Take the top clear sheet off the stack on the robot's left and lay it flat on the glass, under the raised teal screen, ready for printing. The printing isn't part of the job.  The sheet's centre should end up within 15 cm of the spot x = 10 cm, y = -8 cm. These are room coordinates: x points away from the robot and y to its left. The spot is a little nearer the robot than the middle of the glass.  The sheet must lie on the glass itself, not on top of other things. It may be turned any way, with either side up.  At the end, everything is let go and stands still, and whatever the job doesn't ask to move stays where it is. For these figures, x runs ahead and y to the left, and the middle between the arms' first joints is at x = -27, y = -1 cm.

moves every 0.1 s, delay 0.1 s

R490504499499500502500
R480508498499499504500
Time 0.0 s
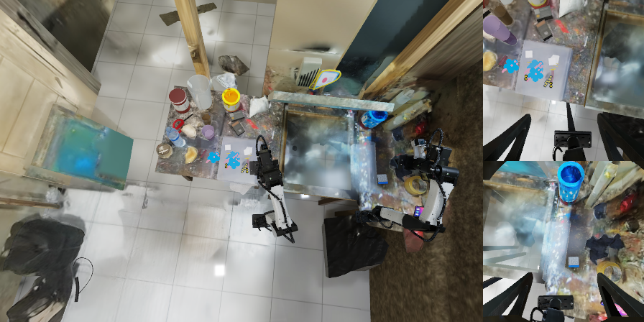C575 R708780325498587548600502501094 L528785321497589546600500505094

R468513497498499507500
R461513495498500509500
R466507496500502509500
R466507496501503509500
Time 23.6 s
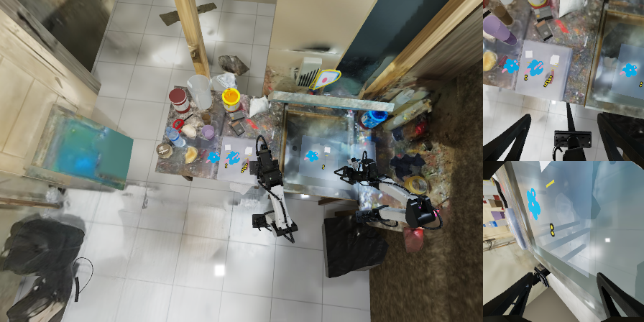C575 R651844317429568519564573476093 L528785321497589546600500505094

R533452492500500491500
R527444491499500492500
R522442487498499492500
R514462486496499493500
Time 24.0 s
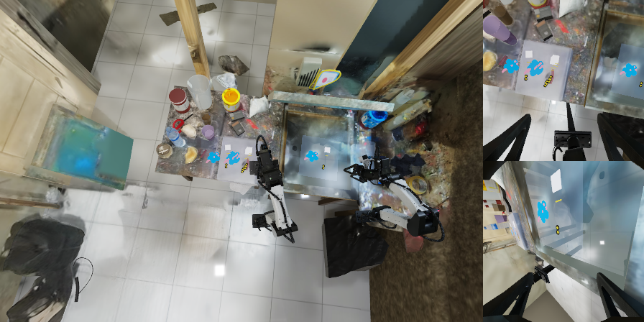C575 R660829318433571522567570477093 L528785321497589546600500505094

R510482486495500494500
R508497488495500495500
R507498493497501496500
R506496498500501496500
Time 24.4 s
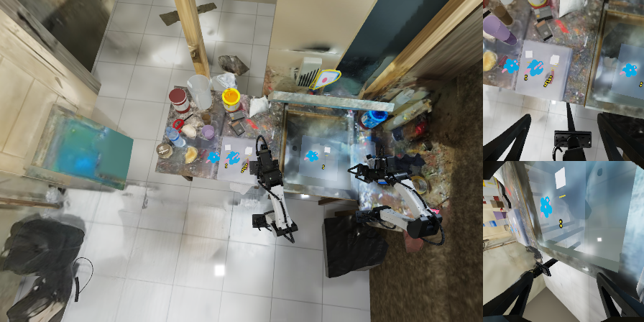C575 R661823315434573518569568476093 L528785321497589546600500505094

R505495500501502497500
R504495501501502497500
R504495501501502497500
R504495501501502497500
R504495501501502497500
R504495501501502497500
R504494501501502497500
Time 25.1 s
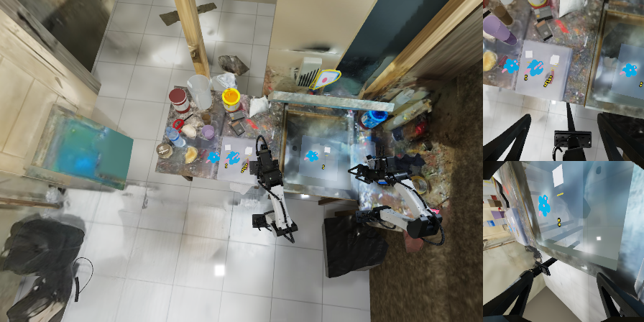C575 R662823315435574517570567475093 L528785321497589546600500505094

R503494502502501498500
R502494502
R501496501
R501496502
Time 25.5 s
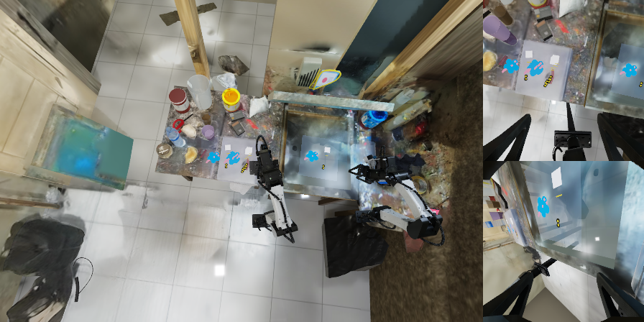C575 R663823314436575517571566475093 L528785321497589546600500505094

R501496502
R500496502
R500496502
R501496502
R501496502
R500496502
R500496502
R500496502
R500496502
R500496502
R500497502
R500498502
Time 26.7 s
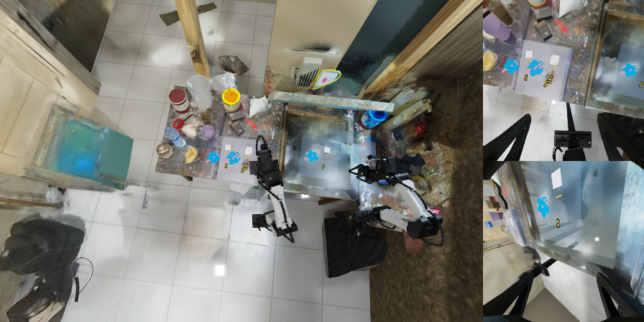C575 R663822315437575518571566475093 L528785321497589546600500505094

hold
hold
hold
hold
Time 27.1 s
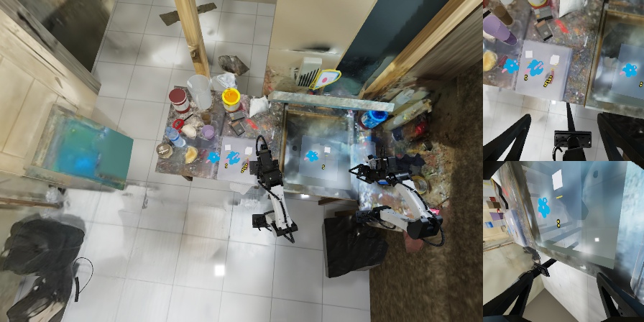C575 R663822315437575518571566476093 L528785321497589546600500505094

hold
hold
hold
hold
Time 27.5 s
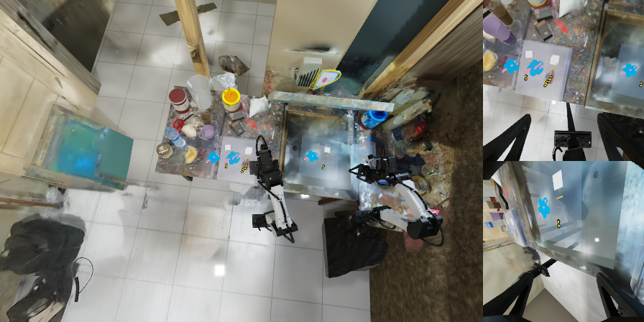C575 R663822315437575518571566476093 L528785321497589546600500505094

done
